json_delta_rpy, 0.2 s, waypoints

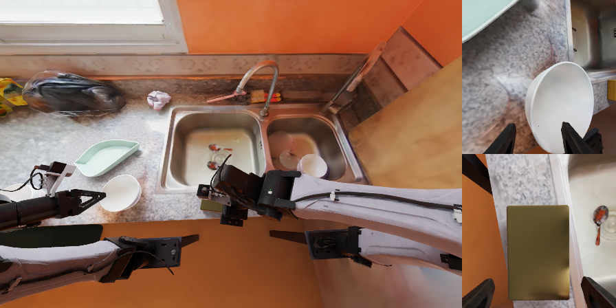R 137 59 237, 6 41 -91, 99 -17 -1, 91. L 164 457 258, 40 -52 -76, -8 -84 53, 50. Camera 62 56 741, 44 -4 -90, -4 -100 2

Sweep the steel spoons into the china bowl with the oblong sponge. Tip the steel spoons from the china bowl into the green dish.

{"right": {"position": {"x": -0.1, "y": 1.8, "z": -25.7}, "rotation": {"roll": 0.9, "pitch": -0.4, "yaw": 0.9}, "grip": 1.00}, "left": {"position": {"x": 14.0, "y": -1.9, "z": -17.3}, "rotation": {"roll": 3.0, "pitch": -0.8, "yaw": 1.4}}}
